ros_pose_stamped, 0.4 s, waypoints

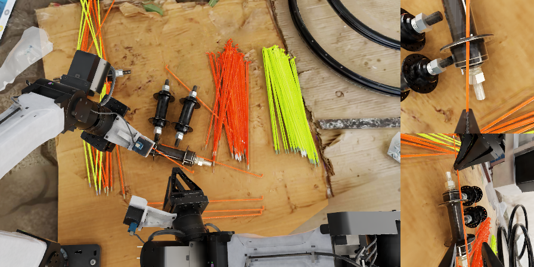R 158 101 73, 92 24 -31, 37 -32 87, 30. L 267 207 47, 7 -35 -94, -80 54 -26, 2. Camera 4 54 802, 32 -1 -95, -3 -100 0
right_pose: {position: {x: 0.1584, y: 0.1012, z: 0.0729}, orientation: {x: 0.615, y: 0.524, z: 0.529, w: 0.259}}
right_gripper: {position: 0.0296}
left_pose: {position: {x: 0.2669, y: 0.2070, z: 0.0474}, orientation: {x: 0.448, y: -0.876, z: 0.173, w: 0.048}}
left_gripper: {position: 0.0021}

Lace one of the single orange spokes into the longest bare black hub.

right_pose: {position: {x: 0.1540, y: 0.1043, z: 0.0802}, orientation: {x: 0.615, y: 0.521, z: 0.533, w: 0.258}}
right_gripper: {position: 0.0299}
left_gripper: {position: 0.0000}
